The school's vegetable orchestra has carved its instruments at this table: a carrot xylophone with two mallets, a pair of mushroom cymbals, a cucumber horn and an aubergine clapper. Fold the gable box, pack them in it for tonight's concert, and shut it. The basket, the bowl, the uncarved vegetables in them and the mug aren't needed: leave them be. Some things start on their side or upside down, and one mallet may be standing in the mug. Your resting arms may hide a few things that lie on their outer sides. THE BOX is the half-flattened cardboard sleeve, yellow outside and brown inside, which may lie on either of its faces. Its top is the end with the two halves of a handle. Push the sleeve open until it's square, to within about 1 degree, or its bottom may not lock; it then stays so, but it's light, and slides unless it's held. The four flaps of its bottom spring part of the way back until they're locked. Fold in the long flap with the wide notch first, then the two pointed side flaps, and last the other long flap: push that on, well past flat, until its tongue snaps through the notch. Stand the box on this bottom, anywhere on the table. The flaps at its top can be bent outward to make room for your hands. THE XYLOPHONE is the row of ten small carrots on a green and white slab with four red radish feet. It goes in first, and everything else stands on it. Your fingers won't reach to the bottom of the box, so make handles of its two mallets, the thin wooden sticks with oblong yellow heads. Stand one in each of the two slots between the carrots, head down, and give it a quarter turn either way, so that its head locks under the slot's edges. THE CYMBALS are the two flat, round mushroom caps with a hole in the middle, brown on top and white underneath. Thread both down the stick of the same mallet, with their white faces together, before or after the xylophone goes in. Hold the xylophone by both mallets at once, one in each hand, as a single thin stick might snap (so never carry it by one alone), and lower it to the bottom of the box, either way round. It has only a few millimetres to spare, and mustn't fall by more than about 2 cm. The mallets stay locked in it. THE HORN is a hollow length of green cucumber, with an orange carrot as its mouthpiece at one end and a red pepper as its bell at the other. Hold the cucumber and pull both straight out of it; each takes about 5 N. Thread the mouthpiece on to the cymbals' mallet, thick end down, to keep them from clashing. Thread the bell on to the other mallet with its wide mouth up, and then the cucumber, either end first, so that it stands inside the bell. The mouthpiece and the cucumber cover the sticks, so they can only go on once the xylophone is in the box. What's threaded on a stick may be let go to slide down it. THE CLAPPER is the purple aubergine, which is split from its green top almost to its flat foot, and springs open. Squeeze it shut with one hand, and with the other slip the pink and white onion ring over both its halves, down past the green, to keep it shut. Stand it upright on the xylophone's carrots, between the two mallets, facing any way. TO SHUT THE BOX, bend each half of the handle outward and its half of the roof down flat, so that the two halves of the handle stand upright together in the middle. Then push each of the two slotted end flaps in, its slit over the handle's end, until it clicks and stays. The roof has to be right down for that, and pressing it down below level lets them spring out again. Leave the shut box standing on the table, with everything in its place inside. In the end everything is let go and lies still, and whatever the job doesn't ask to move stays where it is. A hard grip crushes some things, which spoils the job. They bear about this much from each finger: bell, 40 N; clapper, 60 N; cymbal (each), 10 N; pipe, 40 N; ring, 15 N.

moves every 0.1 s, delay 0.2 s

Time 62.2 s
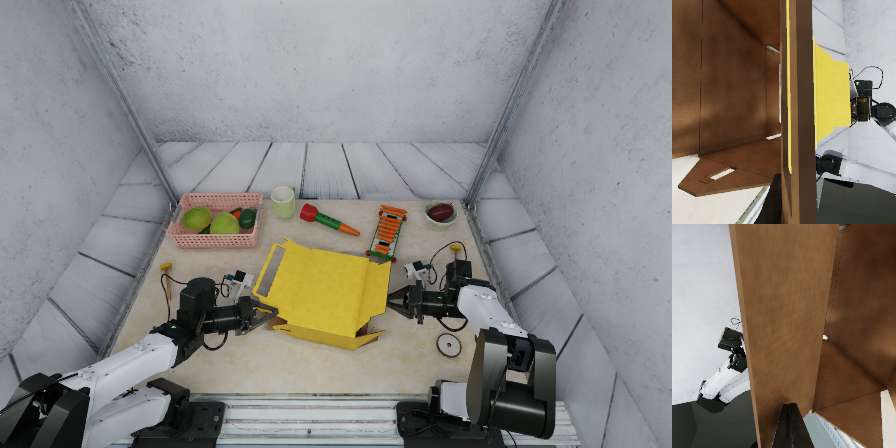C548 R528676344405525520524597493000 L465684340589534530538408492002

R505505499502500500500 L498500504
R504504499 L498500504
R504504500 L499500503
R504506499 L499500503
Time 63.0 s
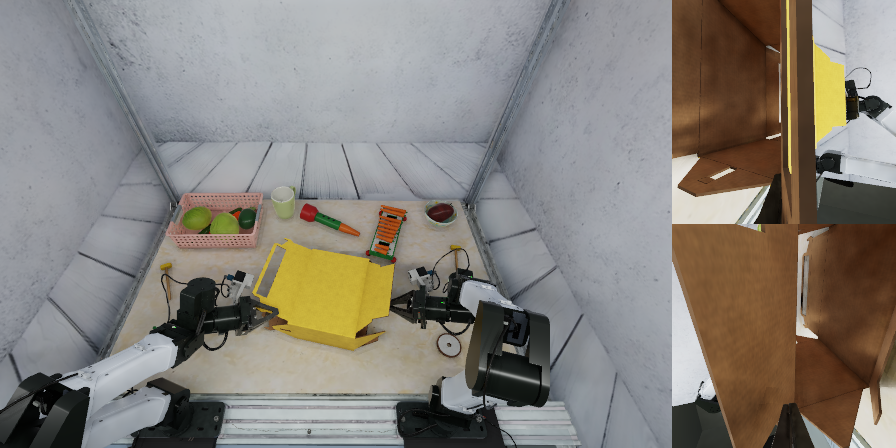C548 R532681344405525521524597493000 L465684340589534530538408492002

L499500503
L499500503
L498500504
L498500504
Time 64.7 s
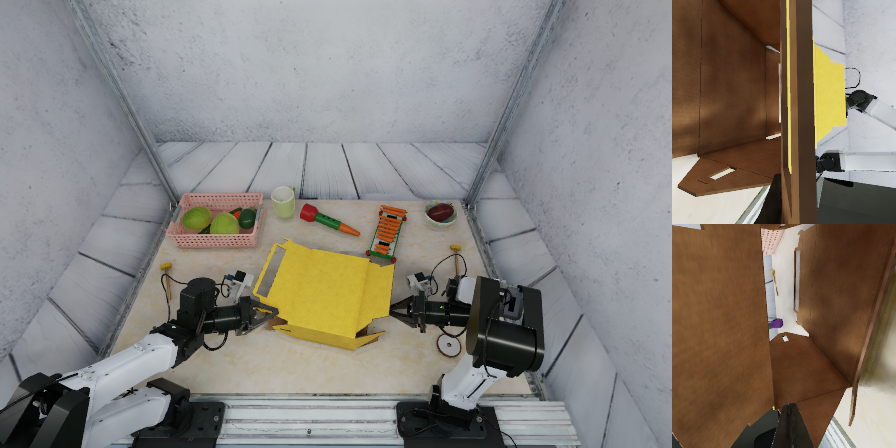C548 R532690343404524515523597494000 L465684340589534530538408492002

R495516473502496496500 L499500503
R495511466502497496500 L498500504
R495508465502497496500 L498500504
R495507467503497496500 L498500504
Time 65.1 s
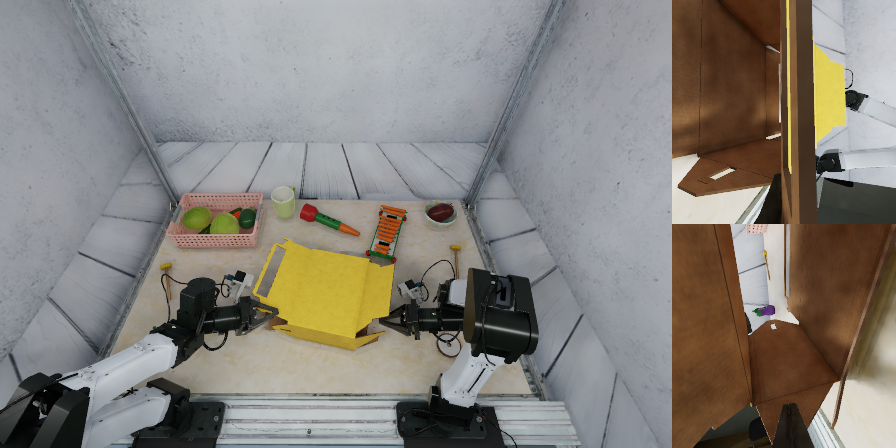C548 R528695337404525509524597494000 L465684340589534530538408492002

R495508466501498497500 L499500503
R496508467501498497500 L499500503
R496508470501498497500 L499500504
R496508471500498497500 L498500504
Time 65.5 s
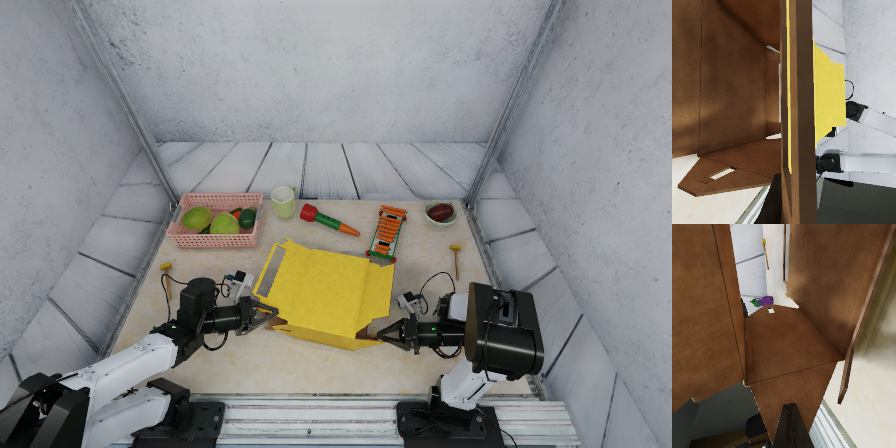C548 R527695328404525509525597496000 L465684340589534530538408492002

R495508471500498497500 L498500504
R497507478500498497500 L498500504
R499507485500498497500 L499500504
R503506505499500496500 L499500503
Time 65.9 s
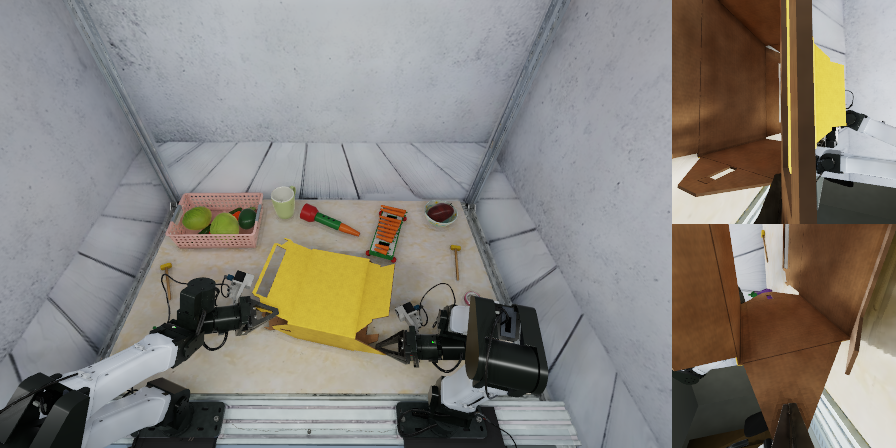C548 R525696321404525509525597497000 L465684340589534530538408492002

R506506520498501495500 L498500504
R508505532498503494500 L498500504
R510506540498504493500 L498500504
R510507540497504493500 L499500503
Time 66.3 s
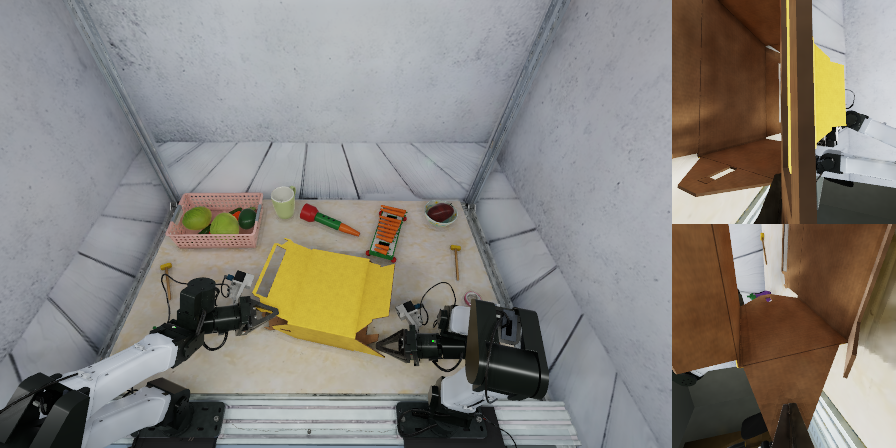C548 R527695327404527511527596498000 L465684340589534530538408492002

R510508540496504493500 L499500503
R510508541496505493500 L498500504
R510507541496505493500 L498500504
R509507541496505493500 L498500504
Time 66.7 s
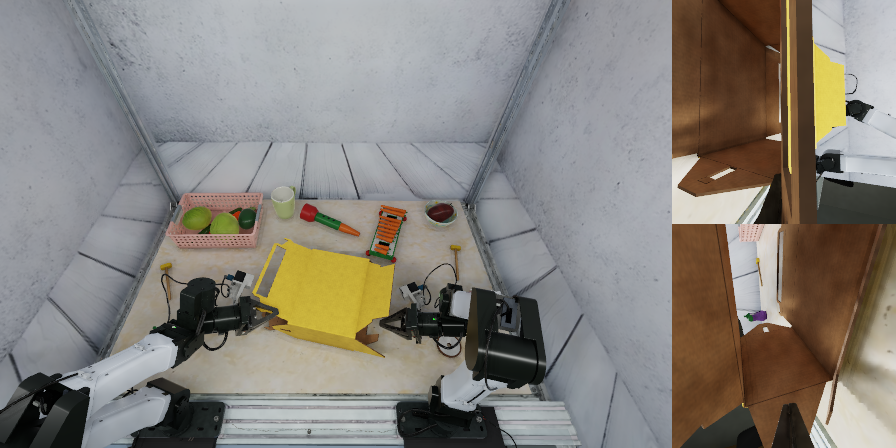C548 R530695341406531516531595496000 L465684340589534530538408492002

R509508542497504494500 L499500503
R509508543497503495500 L499500504
R507509532497502496500 L498500504
R507508532498501496500 L498500504
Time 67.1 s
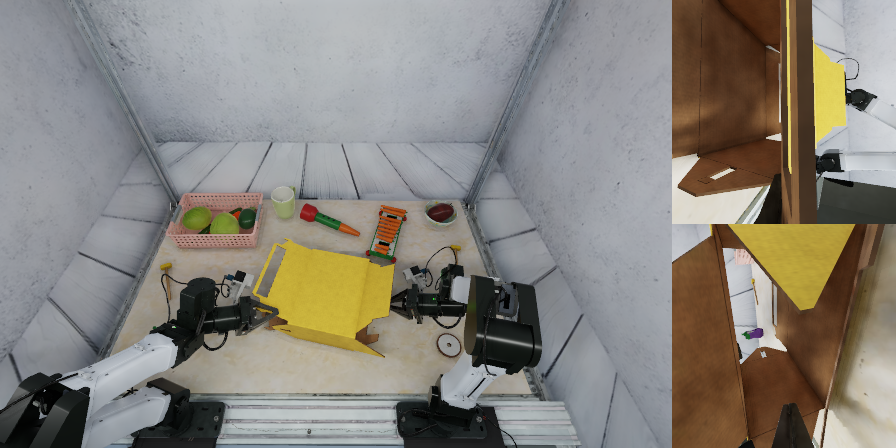C548 R533695355408534520534594493000 L465684340589534530538408492002

R506508533498500497500 L498500504
R505507528498500497500 L498500504
R505507529498500497500 L498500504
R505507530497499497500 L499500503
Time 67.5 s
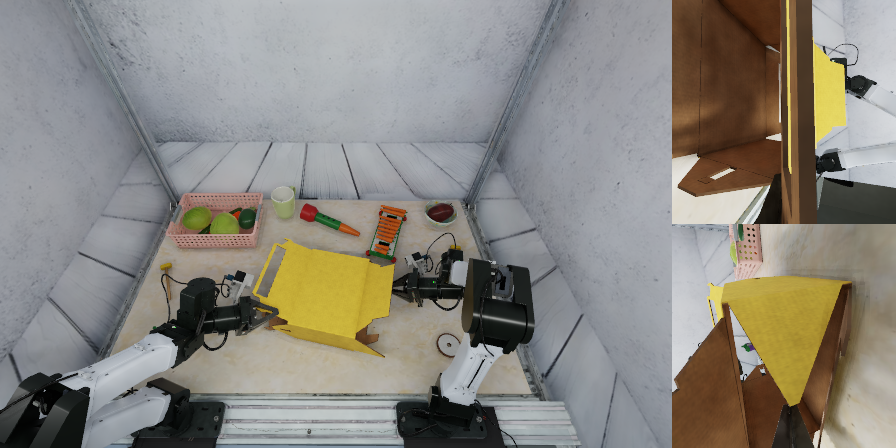C548 R536695368409535521535594494000 L465684340589534530538408492002

R504507525498499497500 L499500503
R504507521498499497500 L499500503
R503507516497499497500 L498500504
R506506522498500497500 L498500504
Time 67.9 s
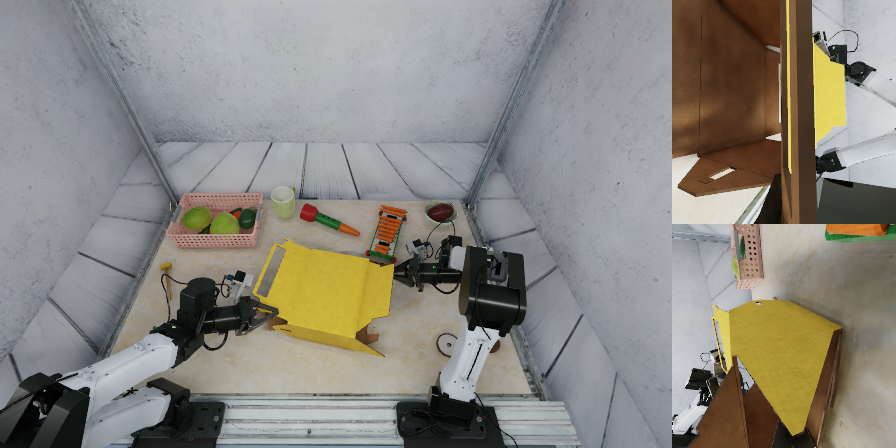C548 R538695377409535521535594493000 L465684340589534530538408492002

R508506524498500497500 L498500503
R505507514498500497500 L499500503
R503508505498500497500 L499500503
R511512488498500497500 L499500503
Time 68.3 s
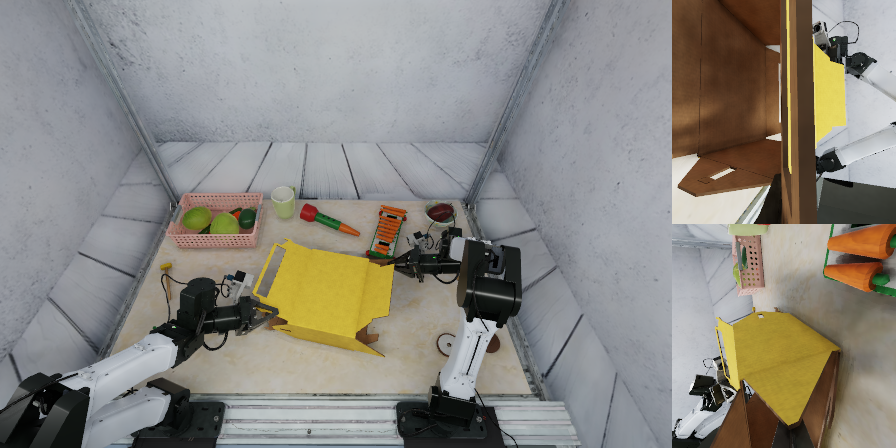C548 R539694385409535521535594494000 L465684340589534530538408492002

R520514478498500497500 L498500504
R528516469498500497500 L498500504
R530518462497499497500 L498500504
R526524460497498497500 L499500503
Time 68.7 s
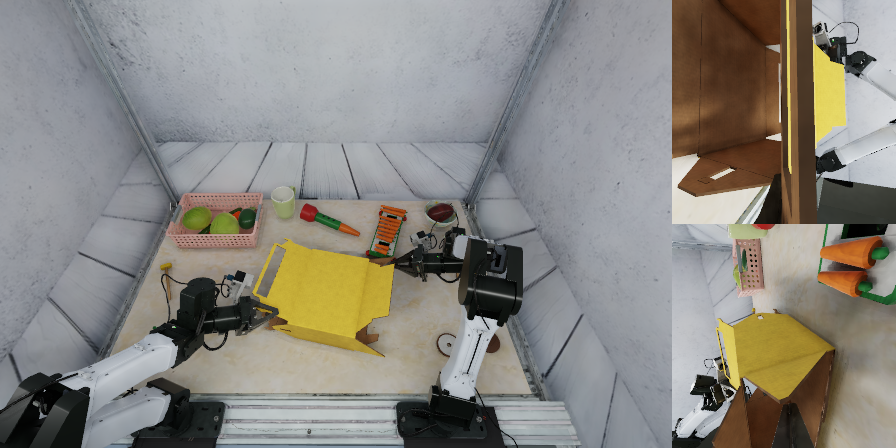C548 R545694382409535523535594493000 L465684340589534530538408492002

R522528462497496498500 L499500503
R516528466497496498500 L499500503
R512526471497496498500 L498500504
R508522474498496498500 L498500504
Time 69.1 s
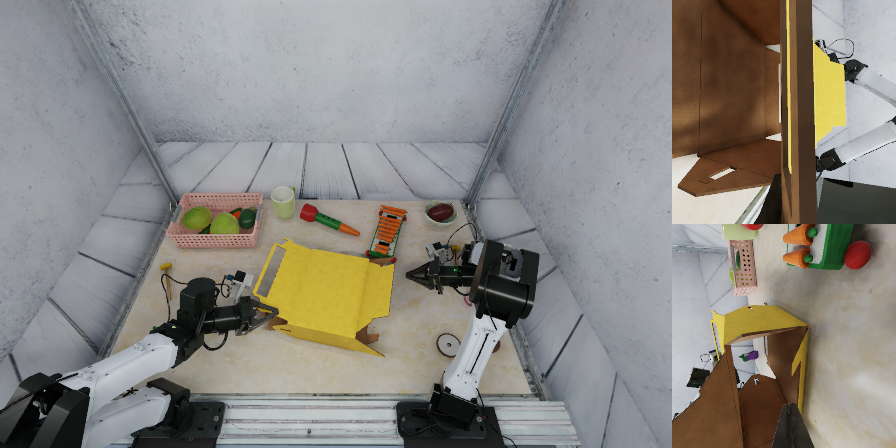C548 R554699374410536525535593492000 L465684340589534530538408492002

R507521478497496498500 L498500504
R505520479496496499500 L499500503
R504518481496496499500 L499500503
R502516482496496499500 L499500503
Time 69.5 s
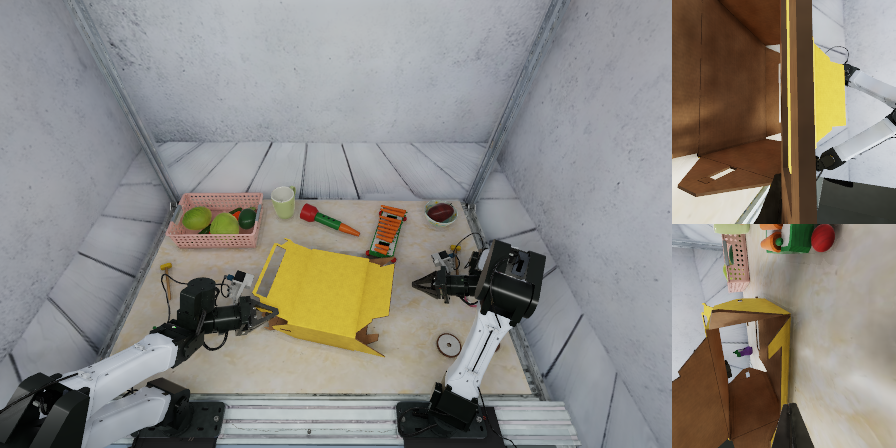C548 R558704371410537524536593493000 L465684340589534530538408492002

R502514483496497499500 L498500504
R503514484496497499500 L498500504
R503514484496497500500 L498500504
R501513484495497500500 L499500503
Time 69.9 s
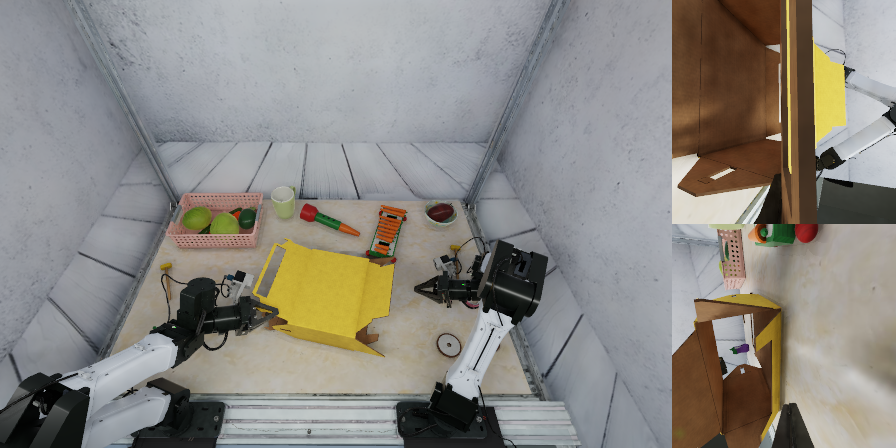C548 R559706369410537524537593495000 L465684340589534530538408492002

R499510486495497500500 L499500503
R498507488496497500500 L498500503
R497506488496498500500 L498500504
R497507489495498500500 L498500504
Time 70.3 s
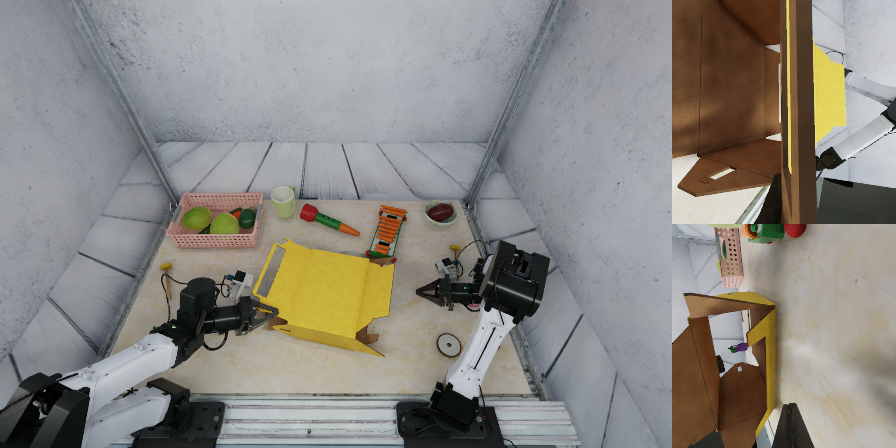C548 R560707368410537523537593495000 L465684340589534530538408492002

R497507489495498500500 L499500503
R498506490496498500500 L499500503
R498505492496499500500 L499499504
R499503495 L498500504
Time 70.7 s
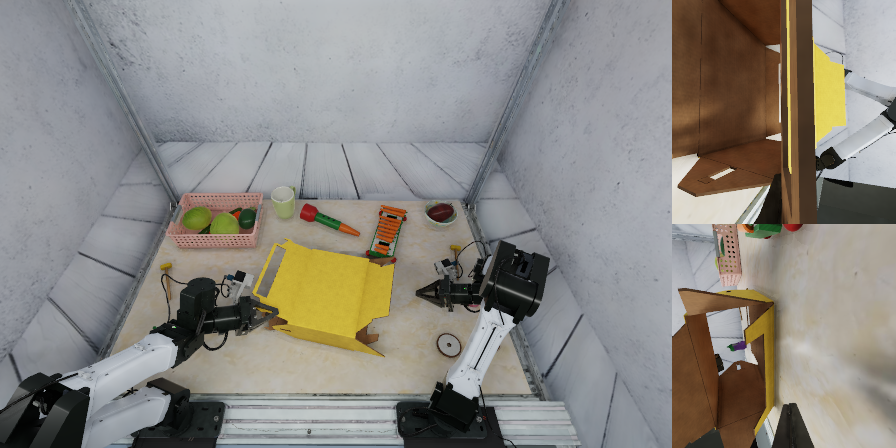C548 R560708366410538522537593493000 L465684340589534530538408492002

R499501498 L498500504
L498500504
L499500503
L499500503
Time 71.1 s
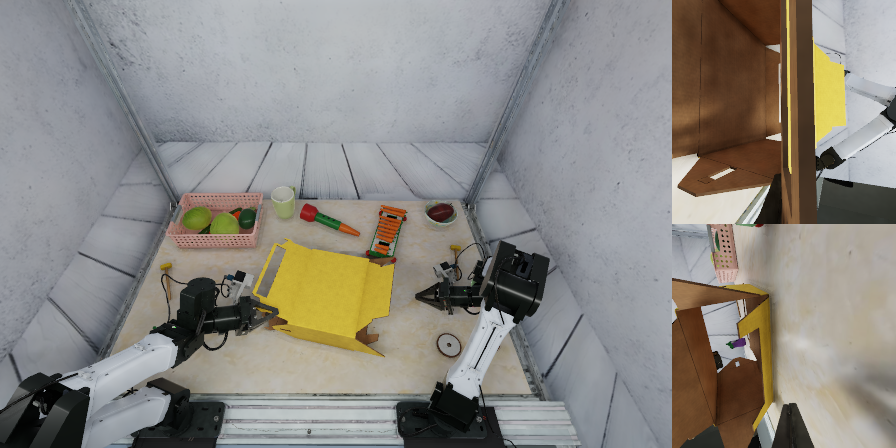C548 R560709365410538520537592492000 L465684340589534530538408492002

L499500503
L498501504
L498503504
L499503505
L499502506
L499502507
L498502508
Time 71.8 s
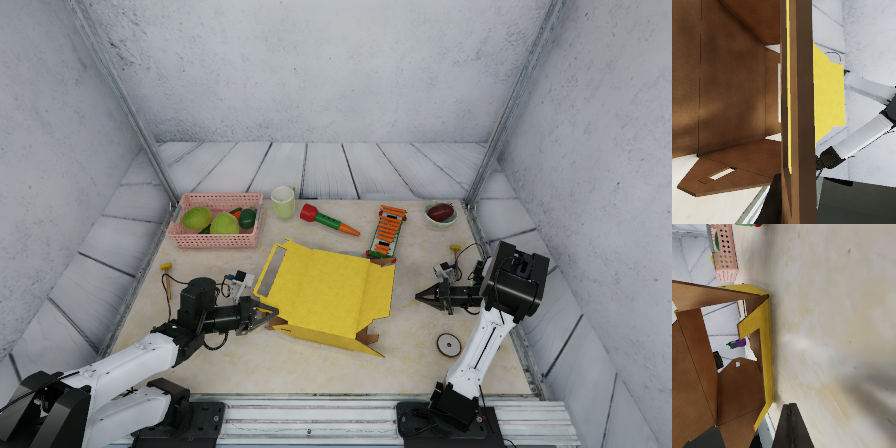C548 R560709365410538520537592491000 L466684340589534529538408492002

L498502509
L498502509
L498502510501498501498
L498502510501497501498
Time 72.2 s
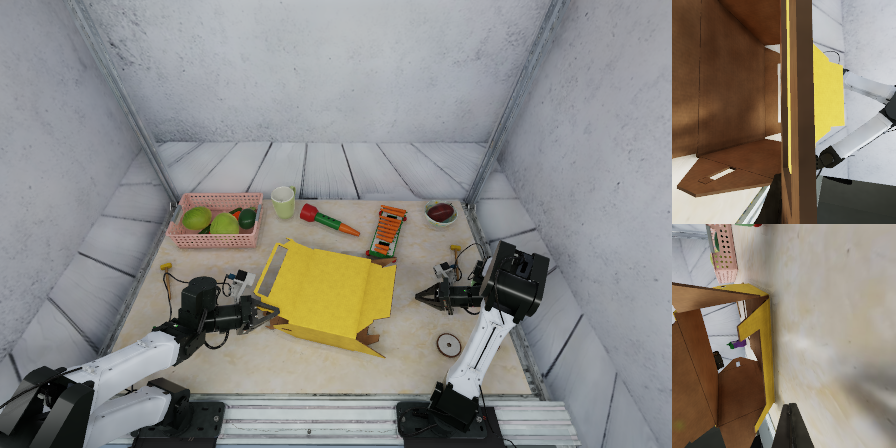C548 R560709365410538520537592491000 L466684340590534528537408492002

L498502510501497502498
L497502509502496502498
L497502508502496502498
L497502508502496502498
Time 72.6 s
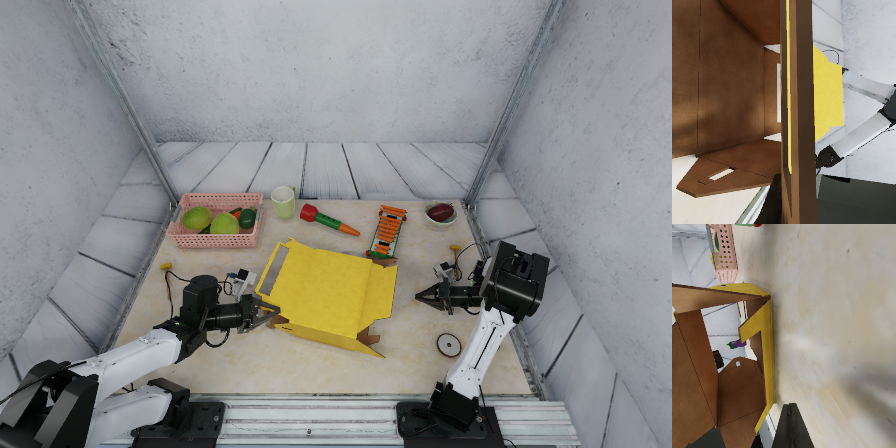C548 R560709365410538520537592491000 L466684341590533527537407492002

L497502508502496502498
L496502509502496502498
L496502509502496502498
L497502508502496502498
L497502508502496502498
L497502508502496502498
L496502509502496502498
L496502509502496502498
L497502508502496502498
L497502509502496502498
L496502510502496502498
L496502511502496502498
L496501512502496502498
L496501512502496502498
L495501513502496502498
L495501512502495502498
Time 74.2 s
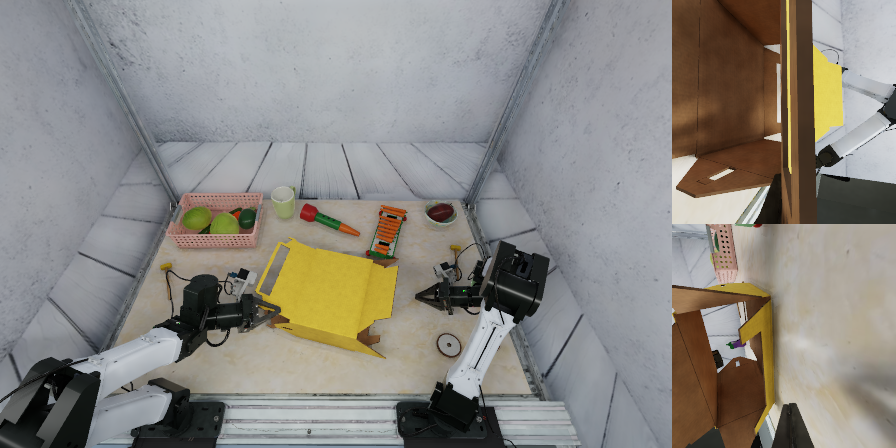C548 R560709365410538520537592491000 L467684341591533527536407491002

L495501512502495503498
L495501511502495503498
L495501511502495503498
L495501511502495503498
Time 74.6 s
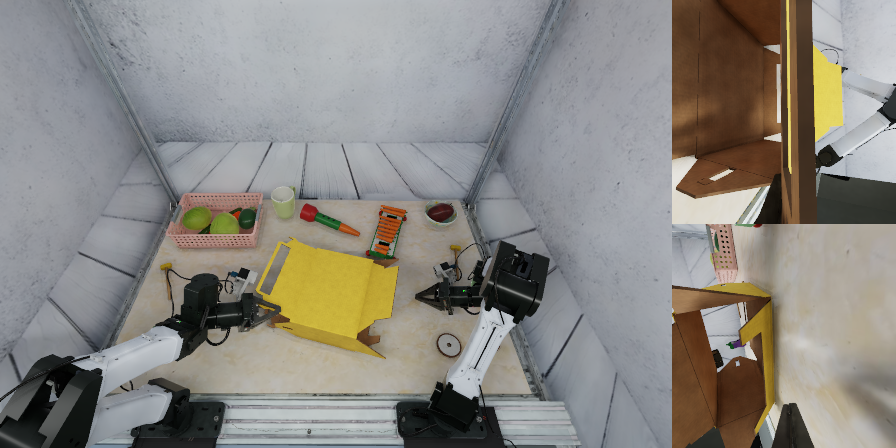C548 R560709365410538520537592491000 L467684341591533526536407491002

L495501511502495503498
L495501511502495502498
L495501511502495502498
L495501511502495502498
L495501511502495502498
L495501511502495502498
L495501511502495502498
L495501511502495502498
L495501512502494502498
L495501512502493502498
L495501512502493502498
L496501512502492502498
L495501513502492502498
L495501514502490503498
L494501514501490503498
L494502514501490503498
L493503514501491503498
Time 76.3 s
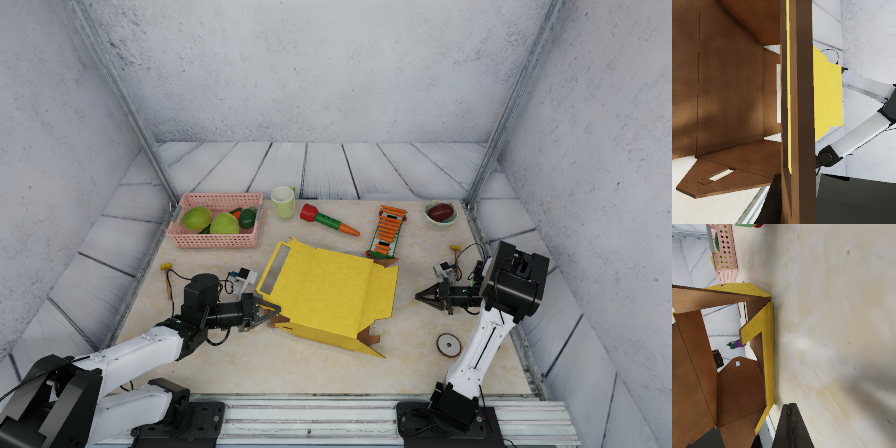C548 R560709365410538520537592491000 L467684341590533527536407491002

L493503514500491503498
L493503514500491503498
L494503513501491503498
L494503513501491503498
L494503514500491503498
L493503514500491503498
L493503514501491503498
L493503514501491503498
L494503513501491503498
L494503513501491503498
R492499487500499499500 L494503512501492503498
R484499474500498498500 L494503511501493503498
R478499465500497497500 L495503510501494503498
R484501475501497496500 L495503510501494503498
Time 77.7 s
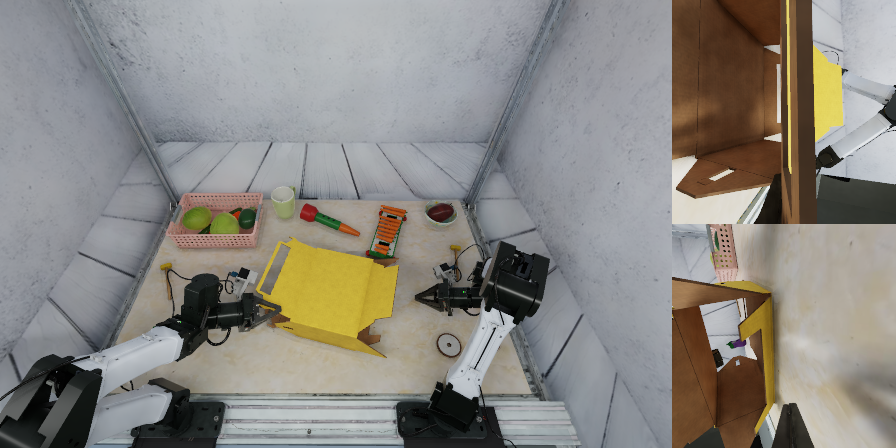C548 R557709361410538520536593490000 L467684341590533527536407492002

R484504475501496496500 L496503508501495503498
R483506471499496495500 L497503507501496503498
R479506463498496495500 L497503506501496503498
R485505473499496495500 L497503505501496503498
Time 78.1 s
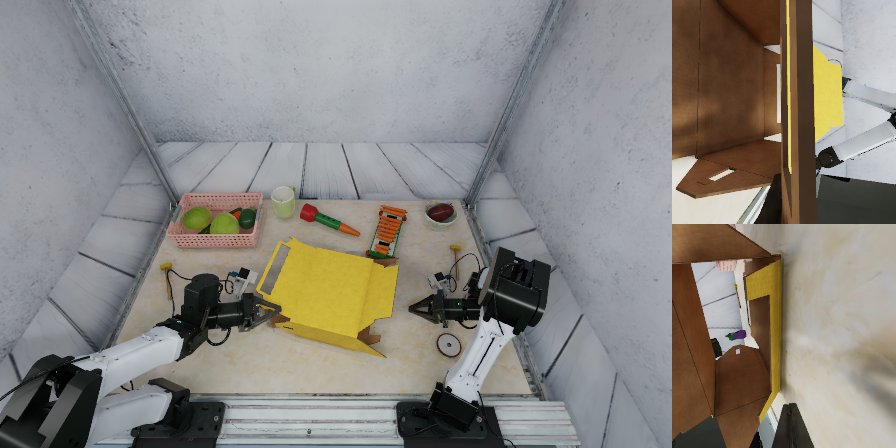C548 R551707351410538519537592492000 L467684341590533527536407492002

R485507475499495494500 L498503504501497503498
R481509474498494493500 L499503503501498503498
R476509467497493492500 L499503501500499503498
R473509470497493491500 L499503502
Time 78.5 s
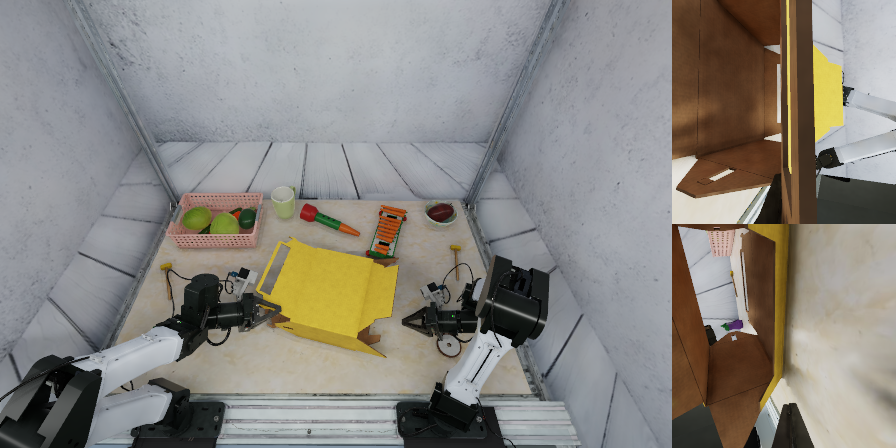C548 R544707341410541515540591494000 L467684341590533527537407491002

R472511474498493491500 L499503502
R478512482497494492500 L499503502
R478508495497498494500 L499503502
R477504507497501495500 L499503502
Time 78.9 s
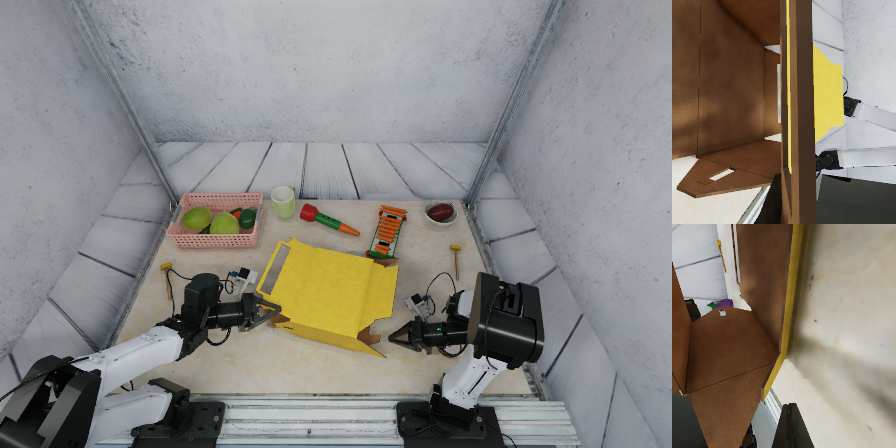C548 R534708330412546506546589498000 L467684341590534527537408491002

R474498512498501496500 L499503501
R474492516498503498500 L499503502
R475491518498505499500 L499503502
R473492517498505500500 L499504502
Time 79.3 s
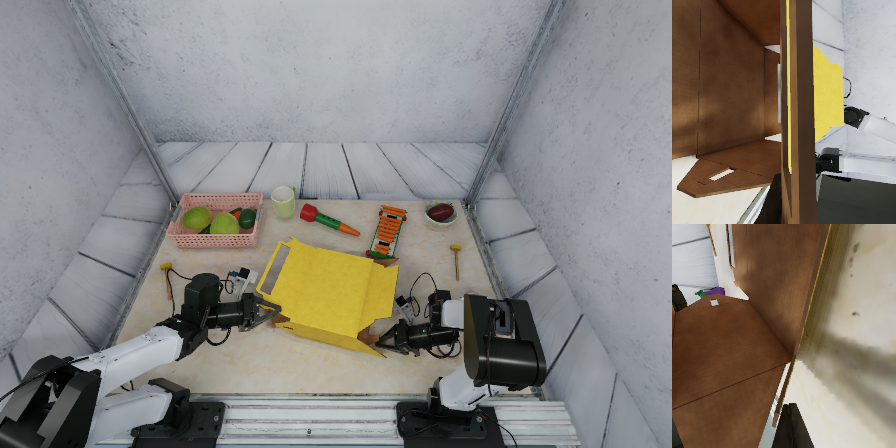C548 R525707330413550503550587500000 L467684341590534527537408491002

R475495517498505500500 L499503502
R476498518498505500500 L499503502
R485500517499505499500 L499504502
R493501516501505499500 L499504502
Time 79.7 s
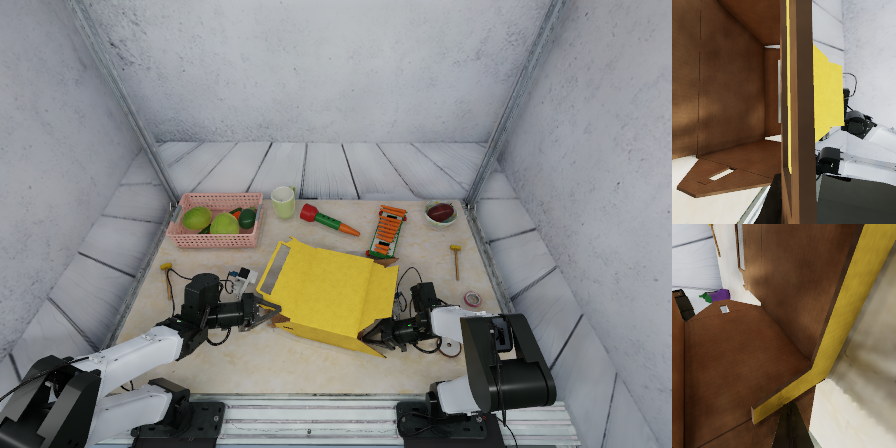C548 R517704331413549501549587497000 L467684341590534527537408491002

R512499509502504498500 L499504502
R527497502503503498500 L499503502
R533496498503501498500 L499503502
R535493491504497499500 L499503502
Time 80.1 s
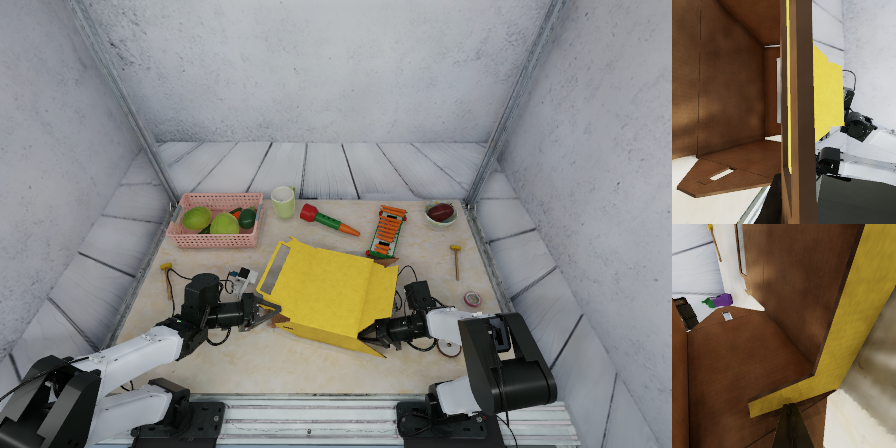C548 R518704332413550504550587493000 L467684341590534527537408491002

R535492484503493499500 L499503502
R529494481501493500500 L499503502
R521493469501486496500 L499503502
R516492459501480492500 L499504502
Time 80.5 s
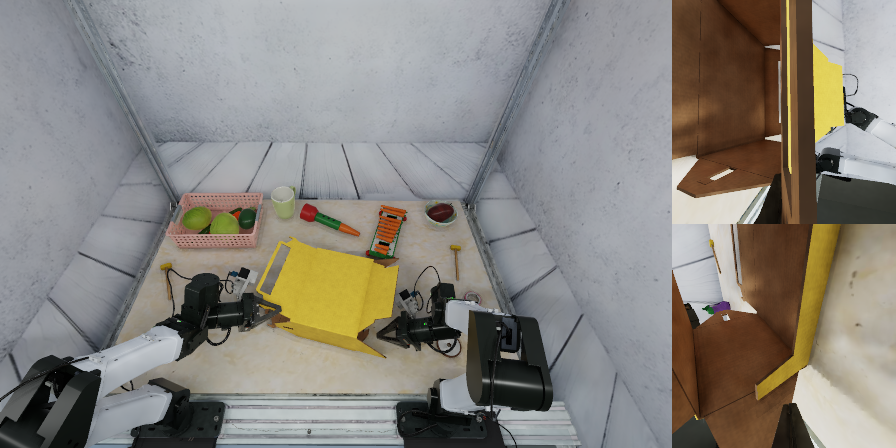C548 R531702332414550509550586494000 L467684341590534527537408491002

R511491453501477488500 L499503502
R509491450500475486500 L499503502
R496494450500479487500 L499504502
R485498452498483489500 L499504502
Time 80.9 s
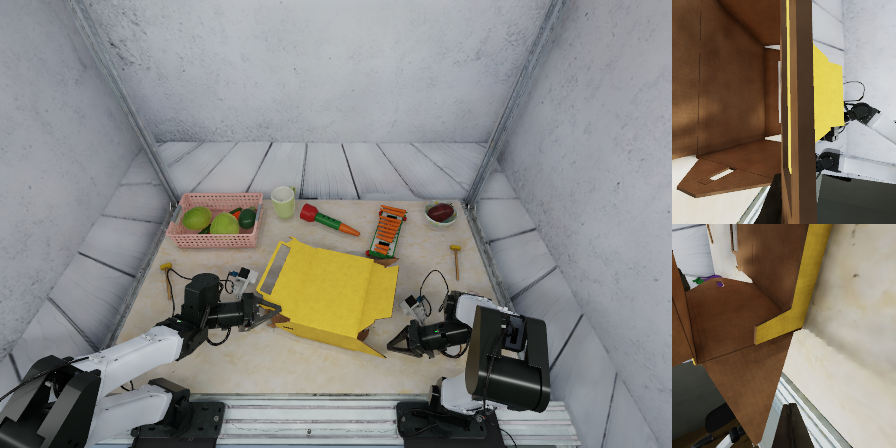C548 R534699321418556496556582506000 L467684341590534527537408491002

R485502463496489492500 L499503502
R480505479493498495500 L499504502
R474505494491505498500 L499503502
R482506511492509504500 L499504502
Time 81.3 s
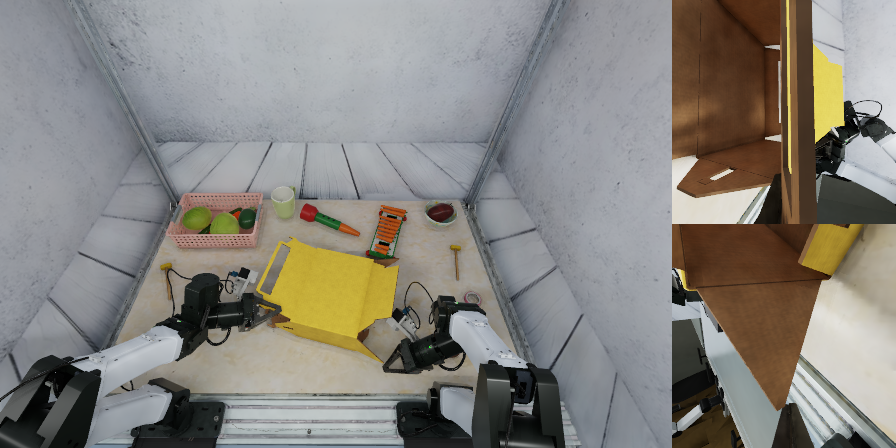C548 R529698309424563485561577519000 L467684341590534527537408491002

R495504531493515511500 L499504502
R505503542494516515500 L499503502
R505502545500511518500 L499504501
R505503549509504516500 L499504501
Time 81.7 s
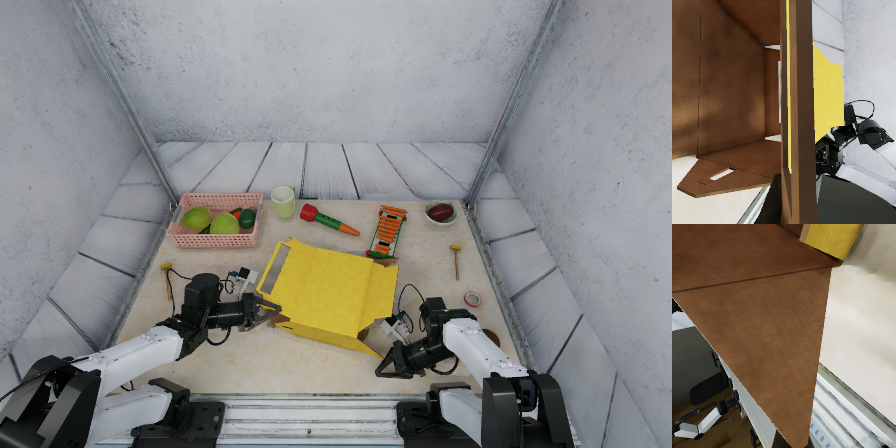C548 R525698309417554484555584498000 L467684342590534527537408491002

R506506553514500514500 L500504500
R502508551517503512500 L501504499
R500500500500500500500 L500500500500500500498
R500500500500500500500
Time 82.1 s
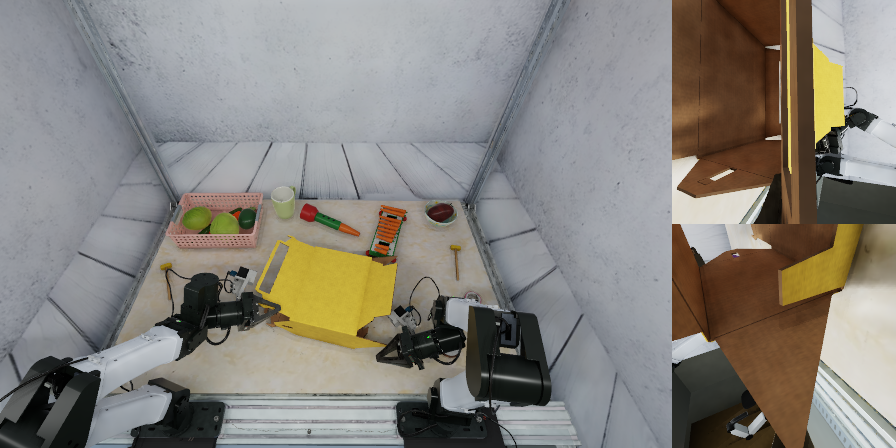C548 R525696315410541489542590491000 L466684342590534528538408491002

R500500482499499495500
R501501491498499497500
R502505495494499497500
R502505495494499497500
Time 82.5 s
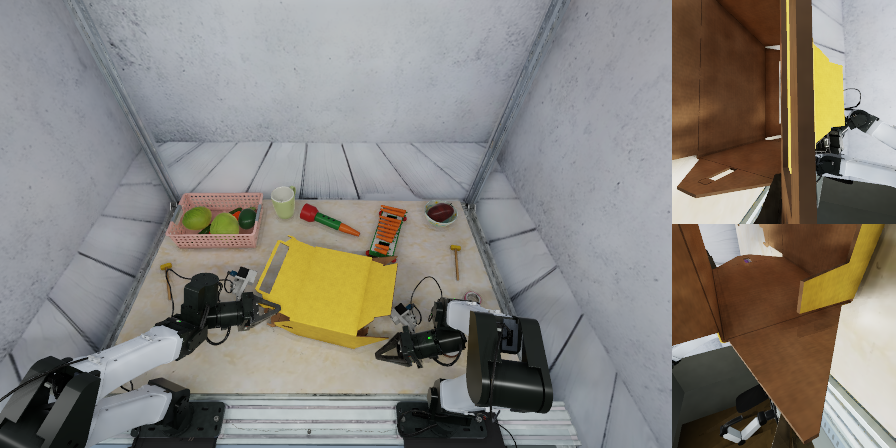C548 R525695317408540492540591494000 L466684342590534528538408491002

R502505495494499497500
R505510504497500497500 L500501500
R508513514500502497500 L500502500
R509514523504504498500 L500503500
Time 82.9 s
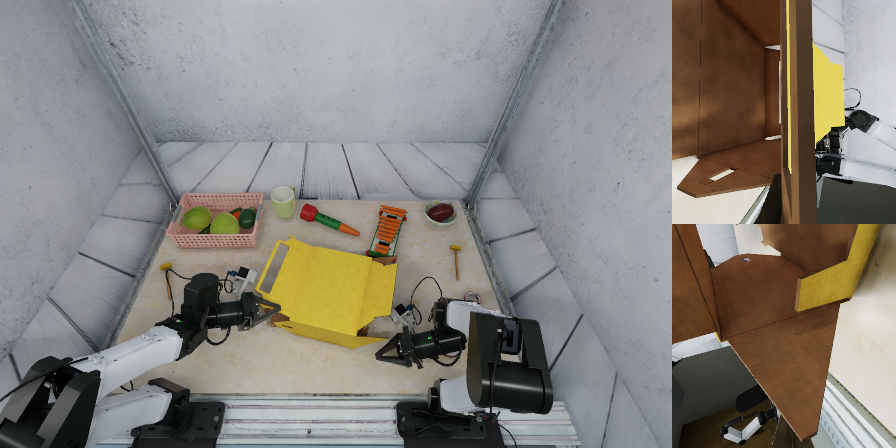C548 R525696316409540491541591492000 L466684342590534528538408491002

R509513531509504498500 L500503500
R503509536509505499500 L500502500
R497505538508506501500
R489501537506506504500
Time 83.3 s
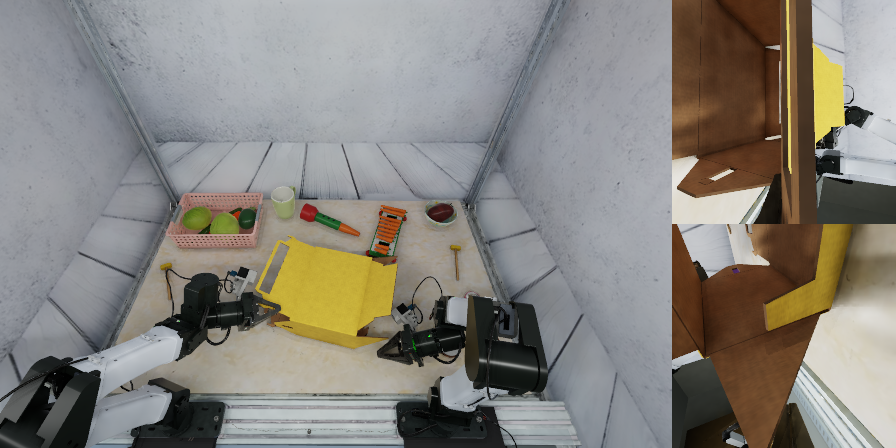C548 R527700321409541494542590490000 L467684342590534528538408491002

R483497537505506507500
R478495536504505510500
R475492534504504512500
R474493527503504512500
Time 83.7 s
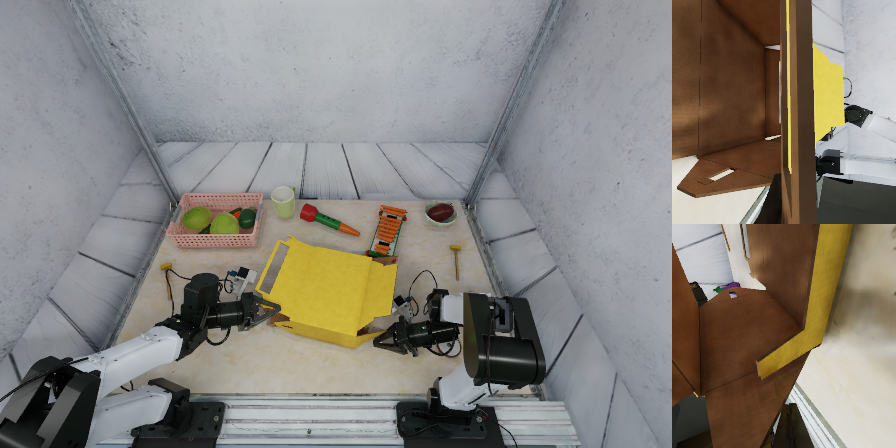C548 R523702329409541499541591492000 L467684342590534528538408491002

R474493524504503511500
R481491521505503510500
R488488521507502508500
R509489521507504506500
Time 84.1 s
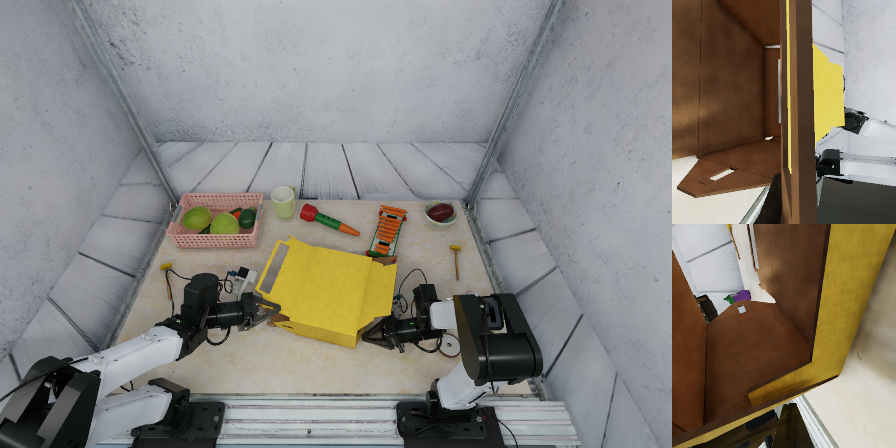C548 R516704332407536500535593487000 L466684342590534528538408491002

R525491520508506505500
R529493517507505504500
R531496513507504503500
R532497511506502502500
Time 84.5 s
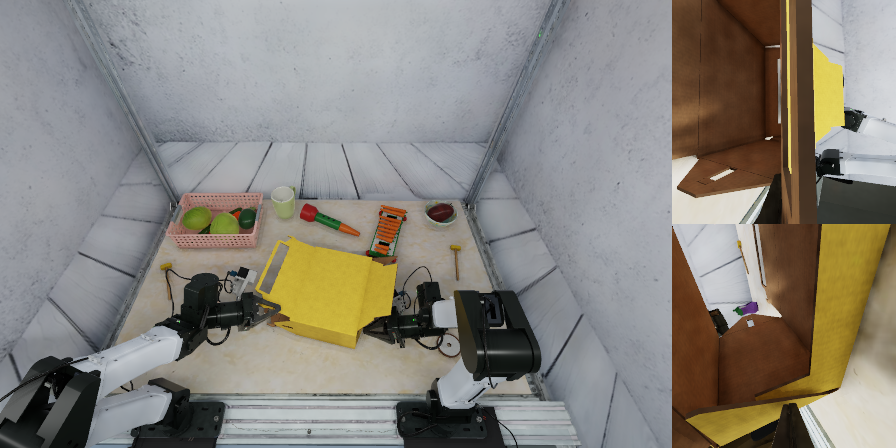C548 R523703338406533509532594486000 L467684342590534528538408491002

R527497509506502502500
R523496518506501502500
R519496524506499501500
R521497535505500500500
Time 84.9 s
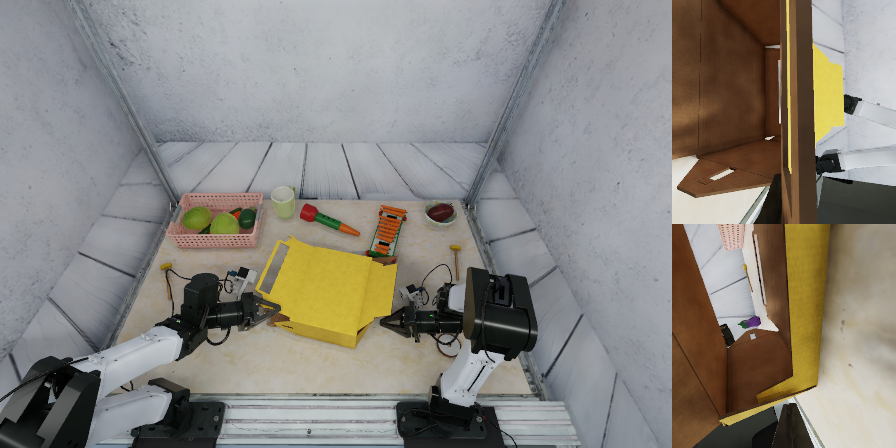C548 R532703343406532514530594485000 L467684342590534528538408491002

R517497527505501500500
R517498525503501500500
R518500527
R523501536501502499500
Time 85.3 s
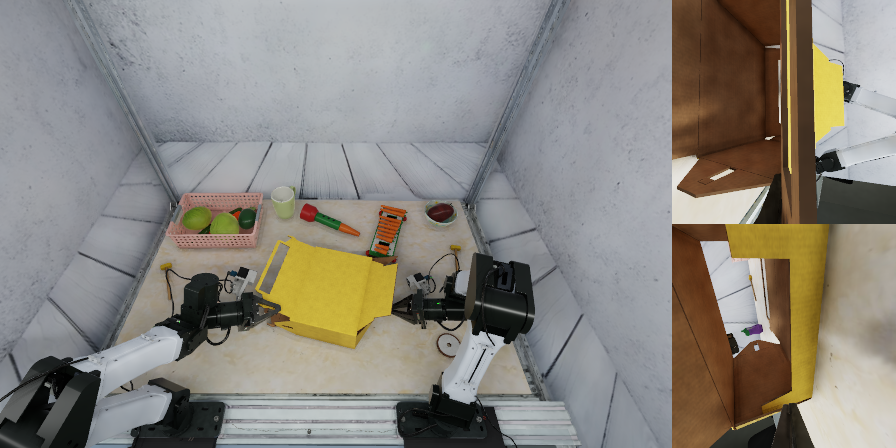C548 R537702352406531516529595488000 L467684342590534528538408491002

R518501527
R517500525
R518501528500501500500
R523502537501502500500
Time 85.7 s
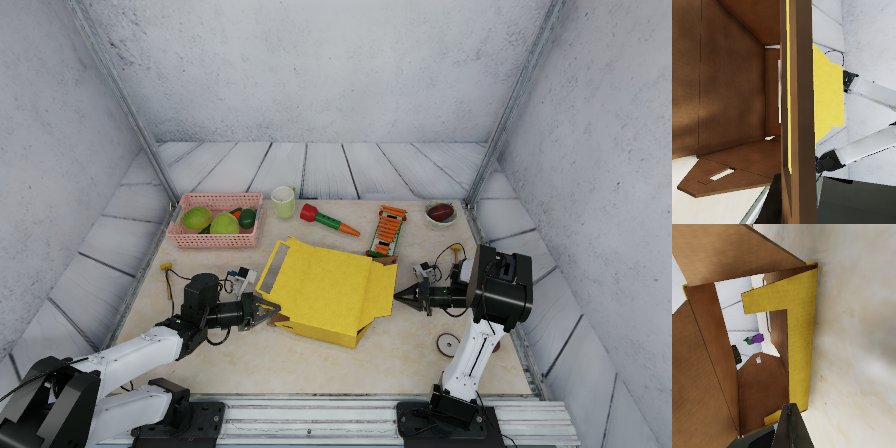C548 R543702362407531518529595488000 L467684342590534528538408491002

R517502525
R512500527
R507498531
R507499535
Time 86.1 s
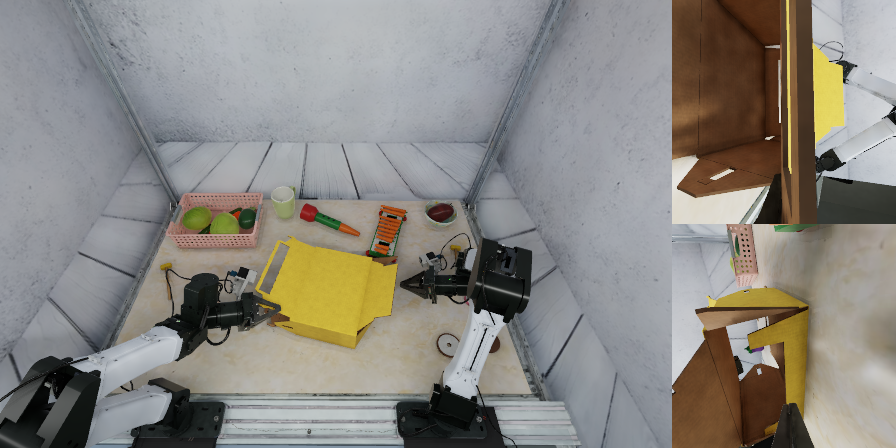C548 R549702372407531520529595489000 L467684342590534528538408491002

R506498538
R504498539
R503498536
R492499528
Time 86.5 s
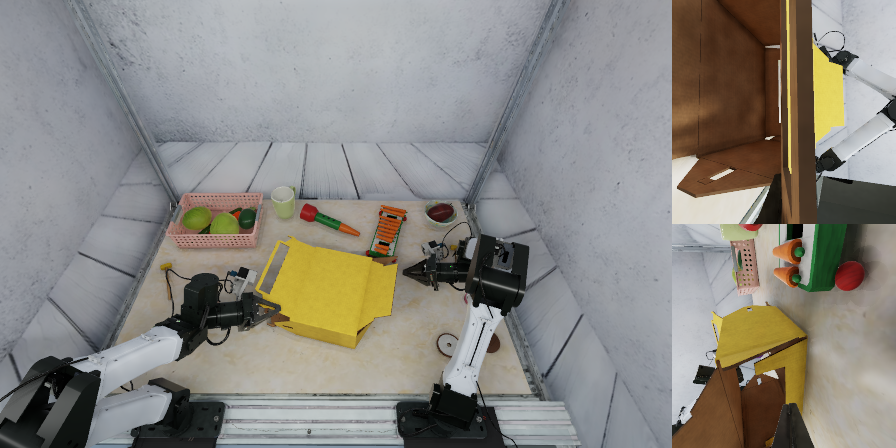C548 R552701384407532521531595491000 L467684342590534528538408491002

R482500520497500502500
R472500517
R468500517
R479498514502501502500
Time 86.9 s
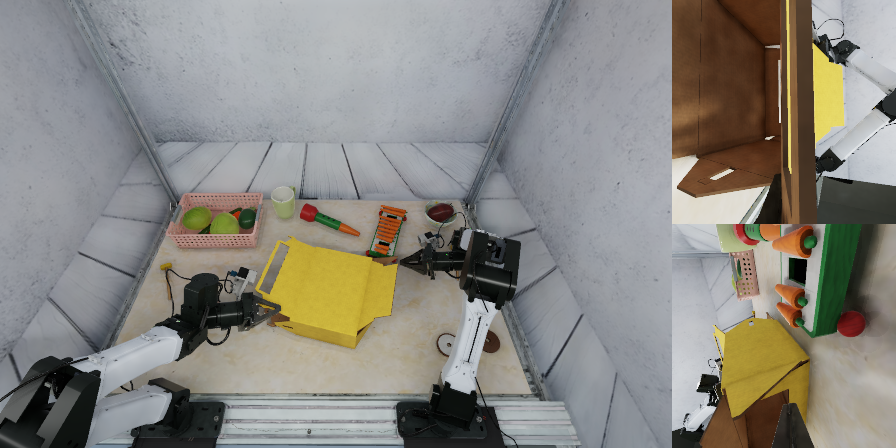C548 R548702391407533518531594488000 L467684342590534528538408491002

R491491514505502502500
R501486507507503501500
R504486496507503501500
R504487487506502501500
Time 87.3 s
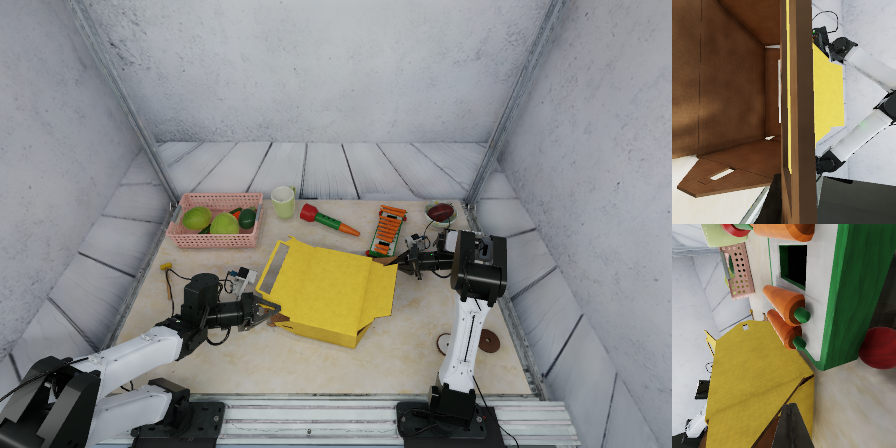C548 R541705391407533516531594484000 L467684342590534528538408491002

R505488486507502501500
R503490485508501501500
R500491484509500501500
R495491484509500501500
